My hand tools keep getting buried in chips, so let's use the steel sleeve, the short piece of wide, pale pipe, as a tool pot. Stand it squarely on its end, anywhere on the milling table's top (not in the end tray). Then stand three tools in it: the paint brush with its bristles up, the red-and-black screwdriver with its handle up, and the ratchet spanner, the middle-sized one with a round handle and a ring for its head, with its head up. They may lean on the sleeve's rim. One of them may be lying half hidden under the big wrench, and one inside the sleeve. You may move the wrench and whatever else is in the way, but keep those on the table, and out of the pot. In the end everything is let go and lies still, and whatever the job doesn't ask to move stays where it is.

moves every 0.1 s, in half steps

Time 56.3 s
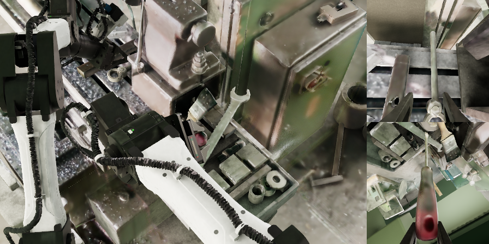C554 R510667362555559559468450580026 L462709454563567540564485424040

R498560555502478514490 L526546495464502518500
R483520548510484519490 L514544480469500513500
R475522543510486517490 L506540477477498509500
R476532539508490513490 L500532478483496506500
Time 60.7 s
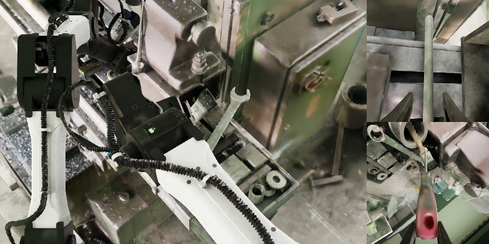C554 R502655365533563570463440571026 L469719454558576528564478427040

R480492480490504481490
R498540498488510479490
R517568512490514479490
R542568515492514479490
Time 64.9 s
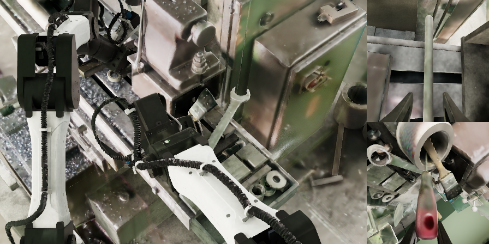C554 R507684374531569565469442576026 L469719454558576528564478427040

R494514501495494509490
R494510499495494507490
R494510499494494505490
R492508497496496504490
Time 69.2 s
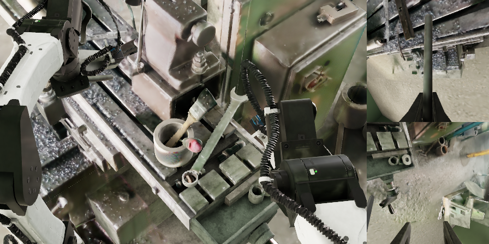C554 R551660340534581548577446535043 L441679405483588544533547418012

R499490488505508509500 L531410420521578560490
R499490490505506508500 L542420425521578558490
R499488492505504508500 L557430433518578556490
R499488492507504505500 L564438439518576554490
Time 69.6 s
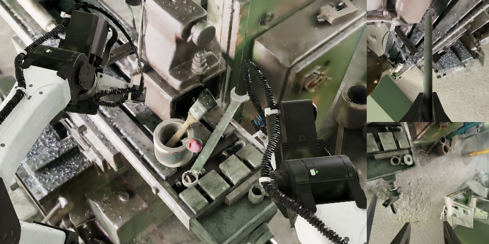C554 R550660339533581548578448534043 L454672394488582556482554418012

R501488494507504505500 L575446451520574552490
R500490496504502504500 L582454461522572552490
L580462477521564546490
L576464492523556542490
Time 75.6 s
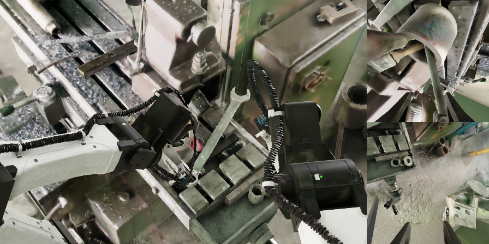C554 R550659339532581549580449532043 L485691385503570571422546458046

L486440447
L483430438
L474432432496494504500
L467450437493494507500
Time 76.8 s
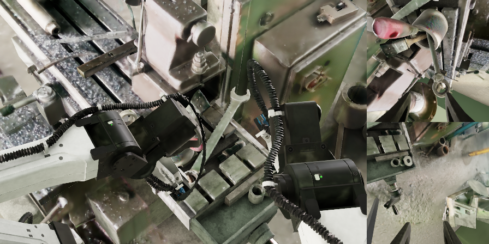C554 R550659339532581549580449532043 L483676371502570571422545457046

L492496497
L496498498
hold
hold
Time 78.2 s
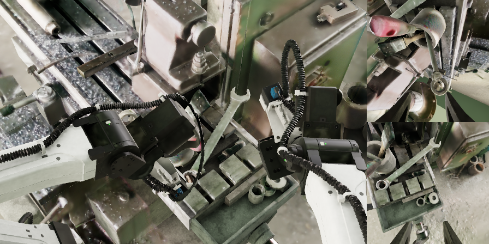C554 R541677366486579559594493532043 L483676371501571571422545457046

R390538633525482596500
R383530628523482596500
R386514615520484592500
R389496607520484586500
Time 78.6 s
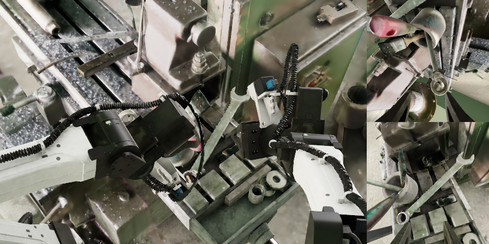C554 R528690384452564560588532535043 L483676371501571571422545457046

R405474587520486570496
R417466566518486556500
R442462539516490538500
R462464522513492525500
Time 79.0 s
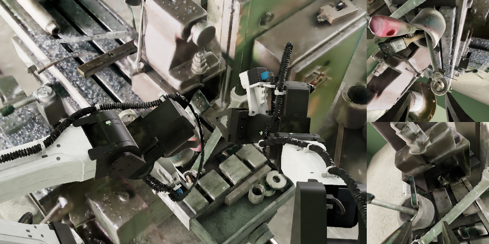C554 R519690393437547562577551540040 L483676371501571571422545457046

R475472511510494515500
R479480506507494511500
R480486504507494507500
R480490504505494508500
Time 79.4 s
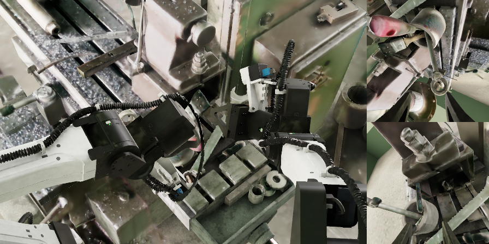C554 R518687394435543563575552541040 L483676371501571571422545457046

R484494502505496506500
R488498501
R494500501
R500504498
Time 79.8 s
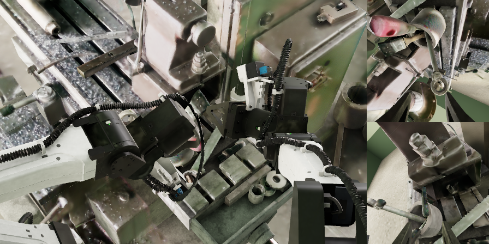C554 R516686395433540562572553544040 L483676371501571571422545457046

R502508498
R502508496
R502508496
R502508496
R502508496
R502508496
R502508496
R502506496
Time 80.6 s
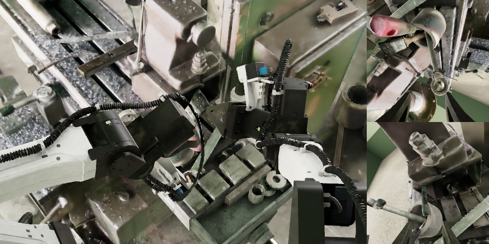C554 R516686394433540562572553544040 L483676371501570571422545457046

R502504498
hold
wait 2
R485510510496494498500
R468520518494490497500
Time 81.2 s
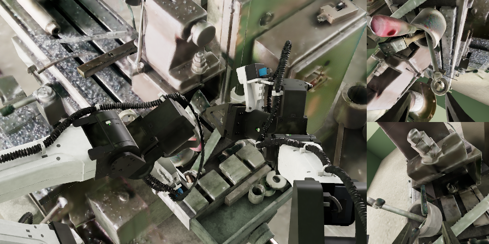C554 R515687395432541562572554544040 L483676371501570571422545457046

R468518518494490497500
R464512518496488496500
R470506517498488498500
R472502521500488498500
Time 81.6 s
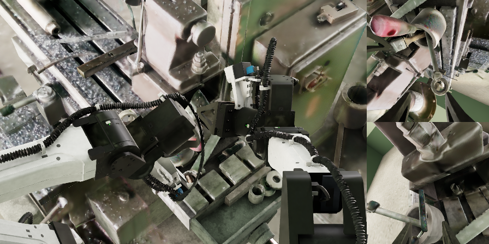C554 R511691398430543557571555545040 L483676371501570571422545457046

R477502513500490498500
R477502509498490498500
R479498508500492498500
R479498510500492498500
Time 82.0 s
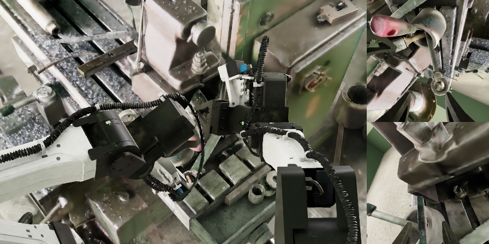C554 R508693399429544555570555546040 L483676371501570571422545457046

R479500510500492498500
R479500512500492498500
R479500512500492498500
R485498508500492498500
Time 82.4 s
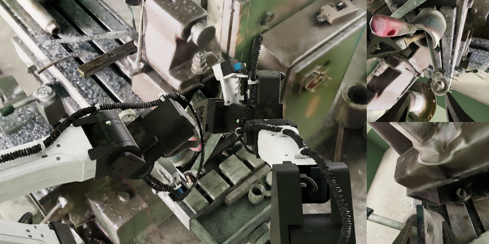C554 R506694401428545553569556546040 L483676371501570571422545457046

R488494503502494498500
R492492501
R492492501
R492492501
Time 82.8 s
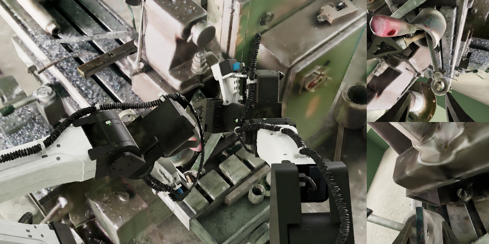C554 R505695401428545553569556547040 L483676371501570571422545457046

R492492501
R494492503
R496492502
hold
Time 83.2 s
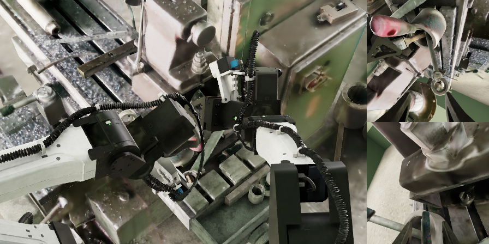C554 R504693401427544552568554549040 L483676371501570571422545457046

hold
R500504498
hold
hold
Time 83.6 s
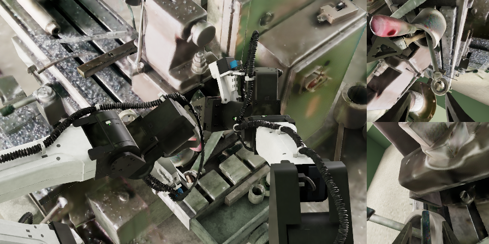C554 R504694401427545552568555549040 L483676371501570571422545457046

hold
R500500500500500500461
R500500502500500500461
R500500500500500500486
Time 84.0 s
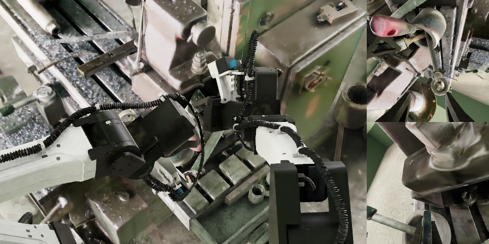C554 R504693401426544551567555550010 L483676371501570571422545457046

R504504504498504500491
R504504502498502500491
R504504504498502500491
R507496505496502502491
R509488507493502507491
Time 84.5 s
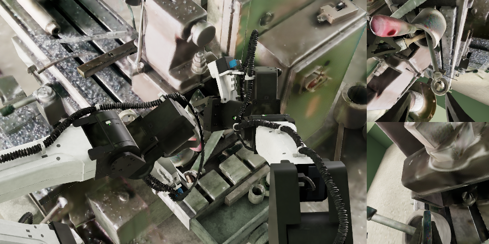C554 R504693401426544551567555550010 L483676371501570571422545457046

R511486509489500511491
R511484511488498515491
R511488511486498520491
R511492511486498522491
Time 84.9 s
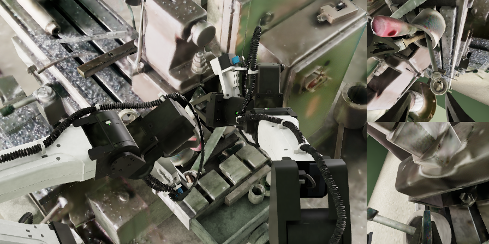C554 R505693403424544548565559548010 L483676371501570571422545457046

R511494509486498520491
R509494505488500517491
R506492503490502515491
R506492499491502511491
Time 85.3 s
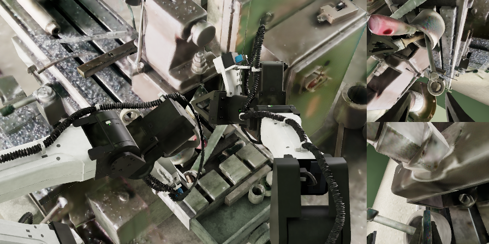C554 R505693404422543546562562547010 L483676371501570571422545457046

R504492500491502511491
R504492500491502511491
R504492500491502511491
R504492500493502511491
R502492498495500509491
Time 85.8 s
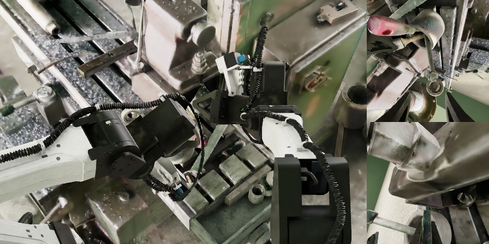C554 R506694404422542546562565545010 L483676371501570571422545457046

R500492498497498506491
R498490496499498506491
R496490496
R496490496
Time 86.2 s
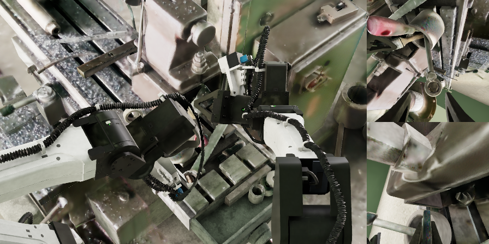C554 R507694404422542546561567543010 L483676371501570571422545457046

R494490497
R494490497
R494488497512492497491
R492486497519488492491
R492482497525482489491
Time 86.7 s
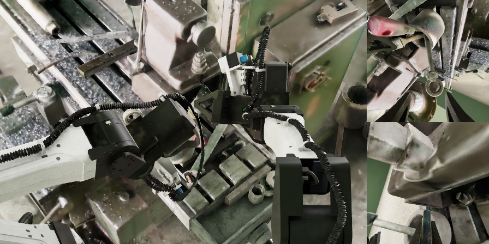C554 R507694404421541546560566545010 L483676371501570571422545457046

R492480497528480485491
R490474499525482489491
R492472501517486492491
R494484499513490490491
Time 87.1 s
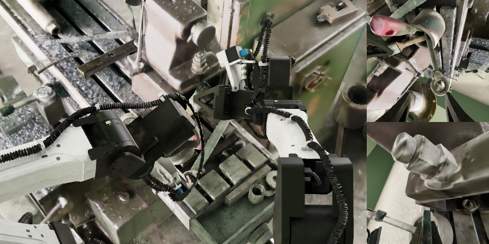C554 R506689404418537543557563553010 L483676371501570571422545457046

R496502498511494489491
R498514496509496487491
R498516496507496487491
R498516496507496487491
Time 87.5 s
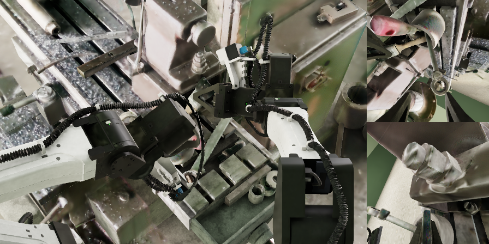C554 R506687404417536543556562555010 L483676371501570571422545457046

R498516496507498487491
R500516498505498487491
R500516498505500489491
R500516498503500490491
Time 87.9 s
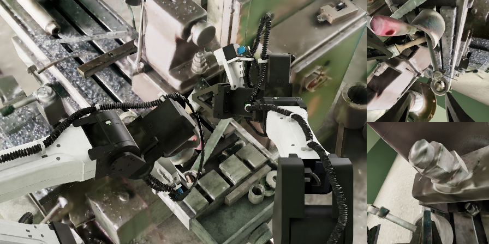C554 R506687404417537542556559558010 L483676371501570571422545457046

R502516500501502492491
R504514502499504494491
R506510503498504496491
R506508503
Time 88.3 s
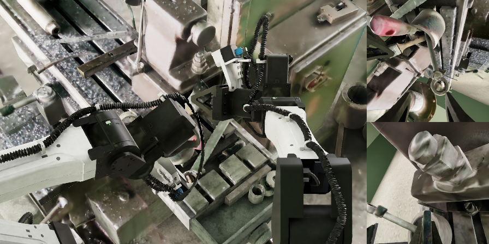C554 R505688404418539542557558559010 L483676371501570571422545457046

R506506503
R504504502
R504504502
R502502502
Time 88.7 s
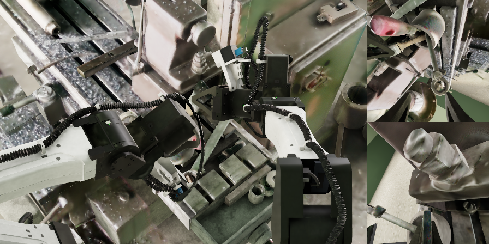C554 R505689404418539542558558558010 L483676371501570571422545457046

R502502502
hold
R498500498500498504491
R494498497501494506491
R489496495501490510491
R483496494500486514491
R481498492500484514491
R481498494500484514491
R485494494500486514491
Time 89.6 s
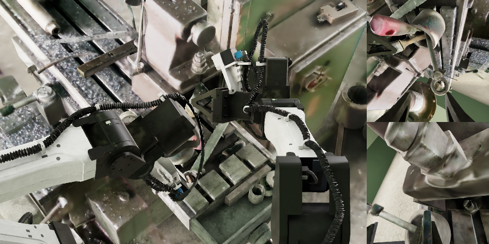C554 R505692404417538540556560558010 L483676371501570571422545457046

R485496494499488512491
R485492492501490512491
R485490492501490510491
R483490492501490510491
R485490492501490510491
R485490492501490510491
R485490492501490510491
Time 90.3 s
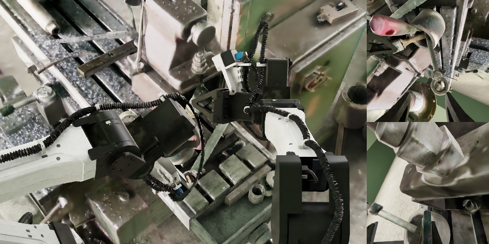C554 R505692404416538540555560558010 L483676371501570571422545457046

R485490492501490510491
R485490494501490510491
R485490494499492508491
R485490494499494508491
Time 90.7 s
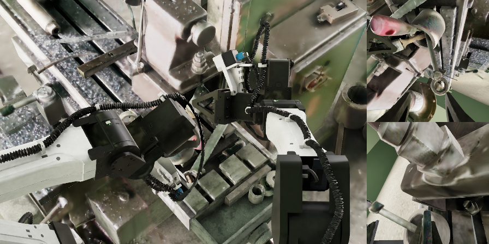C554 R506692404415536538553560560010 L483676371501570571422545457046

R485490494499494506491
R485490494499496506491
R487490493496496504491
R487490495
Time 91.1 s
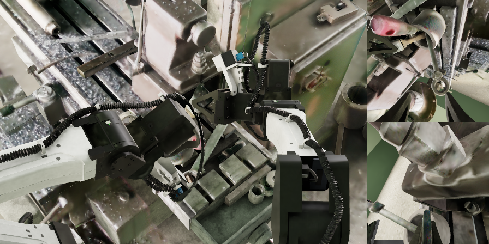C554 R505692404414535538552560561010 L483676371501570571422545457046

R487490495
R489490495
R491492495
R493492495
